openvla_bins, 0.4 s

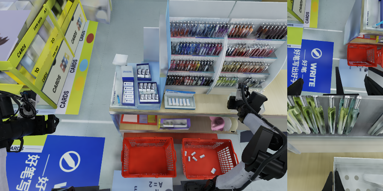R 506 13 901, 9 -39 92, 100 4 -9, 2. L -376 99 592, -2 1 100, 100 -5 2, 92. Camera 871, 0 -50 -87

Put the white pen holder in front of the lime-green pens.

102 126 129 128 125 123 1 128 128 128 128 128 128 255
